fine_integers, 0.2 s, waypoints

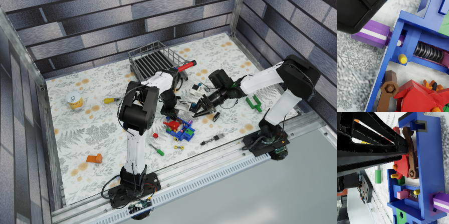R 189 -38 84, -6 89 -45, 17 -44 -88, 20. L 229 38 51, -16 -16 -97, -77 64 2, 12. Camera -344 303 955, 55 -22 -81, -38 -92 0
18893,-3833,8429,-20292,-2075,-445,1998,22882,3816,5130,12398,-26429,1146,1234

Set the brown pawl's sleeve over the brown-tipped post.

18898,-3825,8436,-20297,-2058,-431,1963,22645,2909,5831,12561,-26612,1318,1324
